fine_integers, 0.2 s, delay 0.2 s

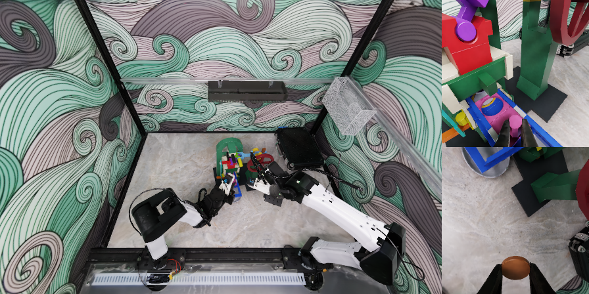R 226 -151 170, 40 6 -91, 86 -35 36, 29. L 302 -1 103, 81 -54 -25, -56 -83 -1, 13. Camera -126 57 887, 64 0 -76, 0 -100 0
22553,-15079,16979,23802,16652,5534,2931,30194,-145,10305,21447,-6572,16588,1255

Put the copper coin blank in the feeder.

22538,-15094,16976,23805,16650,5524,0,28067,-287,10252,21383,-6645,16375,1022
